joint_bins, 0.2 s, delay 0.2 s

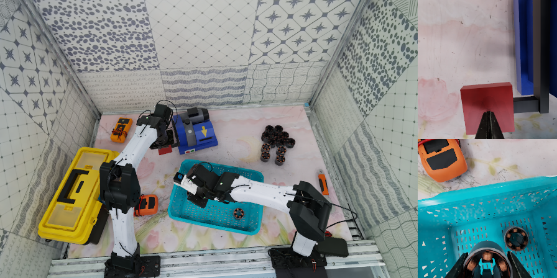R joints 59 101 72 -29 -2 -7, 231 75 111, 24 47 -85, 90 -43 2, 43. L joints -16 121 109 -61 -9 -22, 466 199 114, 29 6 -95, 14 -99 -2, 2. Camera -108 22 995, 56 -2 -83, -6 -100 -1

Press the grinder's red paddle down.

119 137 151 111 133 138 88 128 128 128 128 128 128 5
